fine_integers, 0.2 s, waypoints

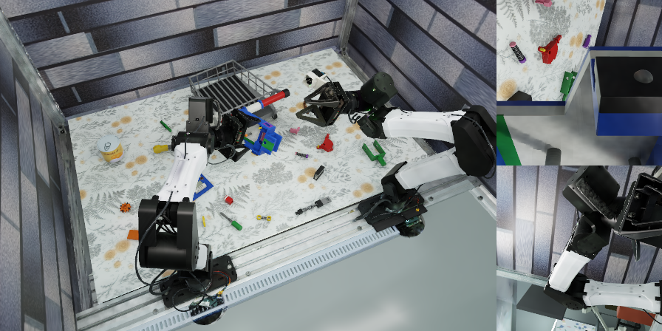R 194 -69 323, 4 98 19, 15 18 -97, 56. L 247 52 221, 19 -86 -46, 23 -42 88, 81. Camera -344 303 955, 55 -22 -81, -38 -92 0
19361,-6882,32282,-13810,-707,-1502,5581,24729,5165,22134,20230,3564,553,8120

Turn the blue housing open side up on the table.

19827,-6598,31994,-13893,-591,-1468,5536,23335,6641,16129,23109,5489,-1091,6626
